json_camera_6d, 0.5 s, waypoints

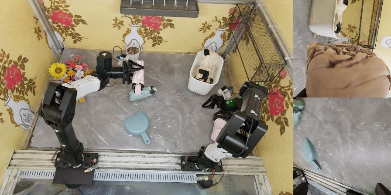R 311 63 878, -57 26 78, 77 51 39, 88. L -33 -126 898, 97 -4 25, 19 -55 -82, 67. Camera 927, 3 -52 -85
{"right": {"position": [0.311, 0.063, 0.878], "rotation": [0.300, -0.821, 0.487, 0.768, 0.510, 0.387], "gripper": 0.088}, "left": {"position": [-0.033, -0.126, 0.898], "rotation": [-0.167, -0.837, 0.520, 0.185, -0.545, -0.818], "gripper": 0.067}}

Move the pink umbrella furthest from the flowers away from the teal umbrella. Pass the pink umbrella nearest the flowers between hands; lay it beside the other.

{"right": {"position": [0.232, 0.014, 0.867], "rotation": [0.333, -0.816, 0.473, 0.541, 0.576, 0.613], "gripper": 0.089}, "left": {"position": [-0.033, -0.129, 0.891], "rotation": [-0.158, -0.848, 0.507, 0.177, -0.529, -0.830], "gripper": 0.026}}
